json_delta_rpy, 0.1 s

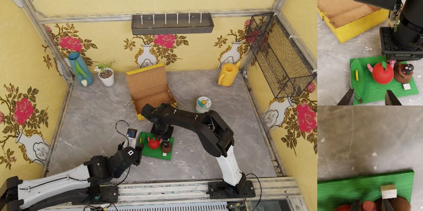R 258 -9 35, -1 -3 -100, -35 -94 3, 24. L 184 105 146, 74 -37 -56, -40 -91 7, 35. Camera -122 11 919, 55 0 -84, -3 -100 -2

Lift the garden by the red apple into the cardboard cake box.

{"right": {"grip": 0.26}, "left": {"position": {"x": 10.5, "y": 8.7, "z": 0.4}, "rotation": {"roll": -1.2, "pitch": -0.2, "yaw": -1.4}, "grip": 0.41}}
